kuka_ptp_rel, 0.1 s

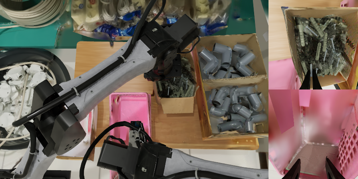R joints 77 97 64 -49 -3 73, 66 10 73, -2 15 -99, 7 -99 -15, 42. L joints -49 136 130 -71 2 -49, 335 -81 116, 14 -19 -97, -2 -98 19, 3. Camera 59 4 729, 35 1 -94, 2 -100 0

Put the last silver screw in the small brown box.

L: PTP_REL {A1 -0.17, A2 0.42, A3 -0.04, A4 0.44, A5 -0.12, A6 -0.08}
L: GRIP(0.0)
